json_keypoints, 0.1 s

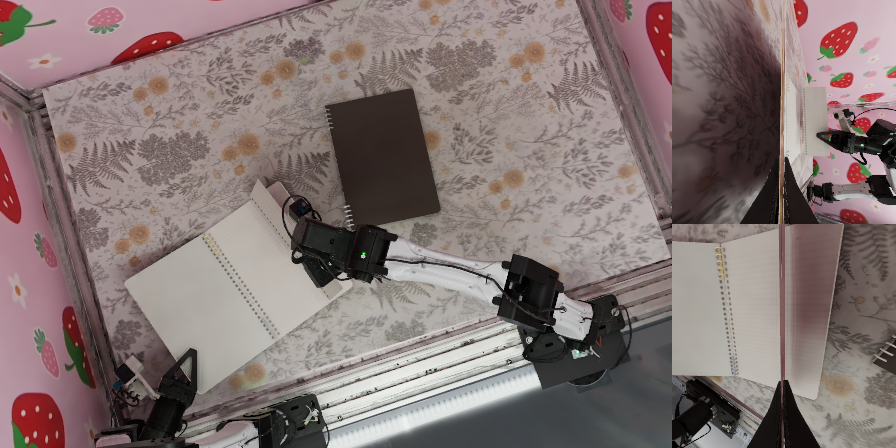R 267 128 86, 8 38 -92, 31 -89 -34, 1. L 172 404 56, 76 -58 -31, 11 -35 93, 4. Camera 178 118 1422, 11 -4 -99, -31 -95 0
{"right": {"points": [257.9, 82.5, 196.5, 264.0, 137.4, 89.4, 270.6, 118.5, 82.2]}, "left": {"points": [80.8, 473.5, 93.2, 173.0, 400.2, 67.5, 170.3, 408.5, 45.2]}}

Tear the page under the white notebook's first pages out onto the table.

{"right": {"points": [258.6, 82.8, 191.1, 263.9, 136.1, 83.2, 270.0, 118.3, 76.6]}, "left": {"points": [82.3, 474.8, 93.4, 175.6, 404.0, 65.6, 173.5, 411.2, 47.1]}}
